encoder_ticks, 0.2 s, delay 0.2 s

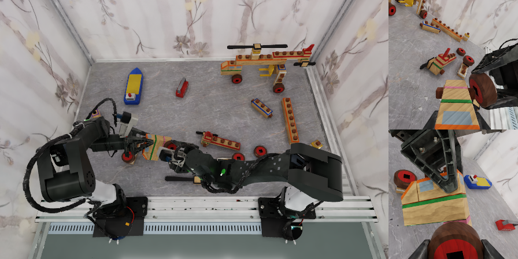R joints 77 93 42 30 23 -25, 181 111 148, 60 72 -34, 76 -39 52, 51. L joints 12 86 41 -65 78 81, 214 190 153, 18 -96 -20, -85 -25 46, 31. Camera -127 9 879, 47 2 -88, 1 -100 -2
2924,3111,2531,2389,2314,1762,51,2185,3028,2516,1309,2939,2968,31

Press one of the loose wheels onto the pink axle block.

2927,3121,2542,2382,2319,1765,10,2185,3028,2516,1309,2939,2968,0
